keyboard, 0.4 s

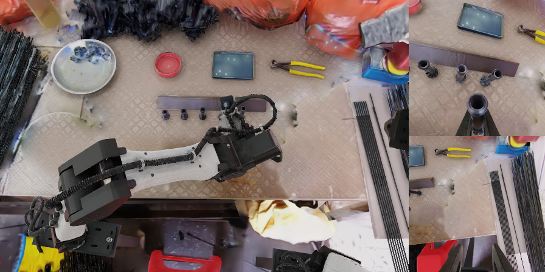R 373 550 217, 6 89 46, 99 1 -15, 33. L 87 769 303, 9 68 73, 97 -21 8, 13. Camera 853, 1 94 34, 100 -1 0

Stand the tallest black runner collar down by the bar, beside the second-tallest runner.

L> d47 f1 w6 i8 e2 j5 x13
